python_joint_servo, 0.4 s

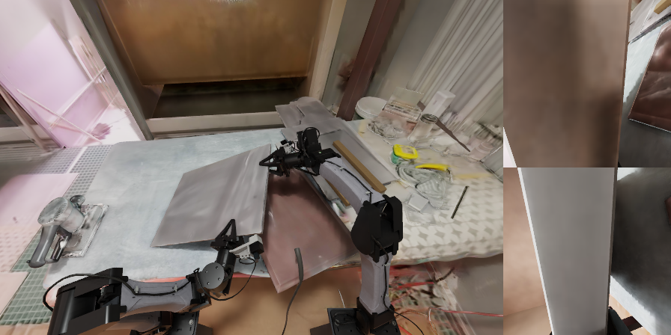R joints 19 120 111 -31 -56 55, 459 -12 248, 13 92 -36, -7 -35 -93, 28. L joints -71 76 19 61 -61 64, 240 89 206, 98 -18 4, -5 -48 -88, 23. Camera -54 19 825, 66 2 -75, 1 -100 -2
right.servo_j([0.337, 2.102, 1.944, -0.549, -0.975, 0.953])
right.gripper.move(0.028)
left.servo_j([-1.239, 1.333, 0.335, 1.068, -1.059, 1.114])
left.gripper.move(0.023)

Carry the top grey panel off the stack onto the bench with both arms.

right.servo_j([0.325, 2.169, 1.978, -0.549, -1.066, 0.881])
right.gripper.move(0.000)
left.servo_j([-1.225, 1.375, 0.296, 1.019, -1.003, 1.041])
left.gripper.move(0.000)
